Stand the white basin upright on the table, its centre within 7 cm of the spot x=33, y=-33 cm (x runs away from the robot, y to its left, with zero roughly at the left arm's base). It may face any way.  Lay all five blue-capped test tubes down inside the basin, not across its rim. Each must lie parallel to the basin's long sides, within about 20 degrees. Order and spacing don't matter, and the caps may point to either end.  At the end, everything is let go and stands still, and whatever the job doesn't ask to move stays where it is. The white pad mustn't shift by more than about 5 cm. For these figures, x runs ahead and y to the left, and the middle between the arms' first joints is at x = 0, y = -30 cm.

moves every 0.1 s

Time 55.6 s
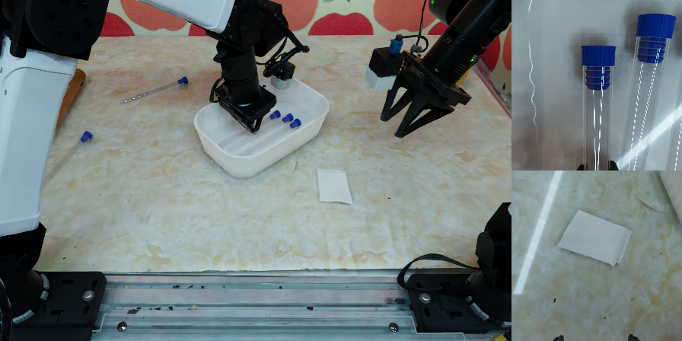C547 R551597360455588486470501596038 L497623389513598515566503425012

L509498504503503496490
L507501503502503497490
L506503503502503497490
L505504502501503498490
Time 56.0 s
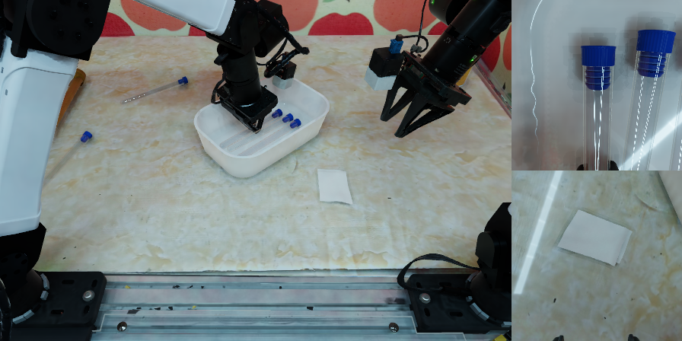C547 R551597360455588486470501596038 L498623391515597517566503425012

L504503500501503498490
L504503499500503498490
L504503499500503499490
L504503499500503499490
L504503499500503499490
L503503500
L503503500
L503503500
L504503499500503499490
L504503499500503498490
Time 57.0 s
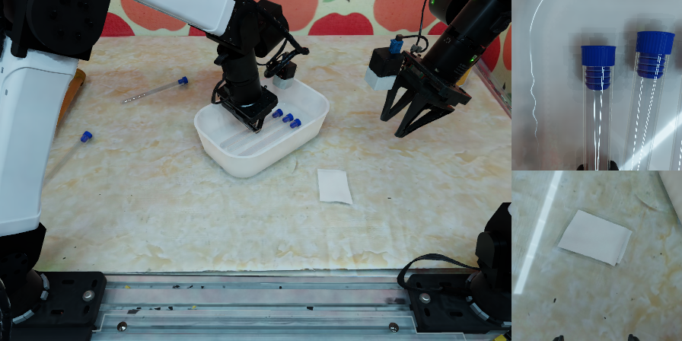C547 R551597360455588486470501596038 L498623391515597517566503425012

L503503500
L503503500
L503503499
L503503499
L503503499500502499514
